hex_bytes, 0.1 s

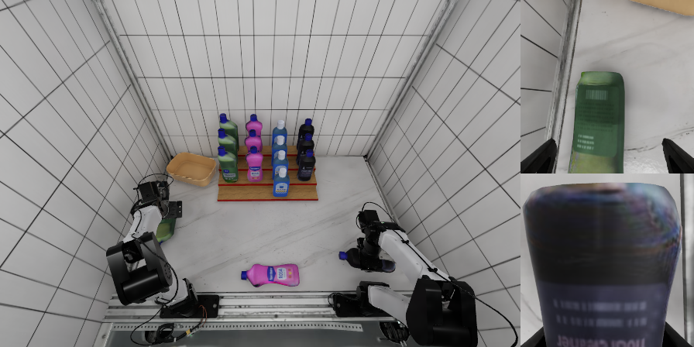R 406 836 265, 22 98 -5, -18 -1 -98, 70. L -400 782 457, -23 83 51, 97 16 16, 91. Camera 889, 0 76 64, 100 1 0

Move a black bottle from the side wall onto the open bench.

80080080080080080068B7FA7B68077F07D4800000
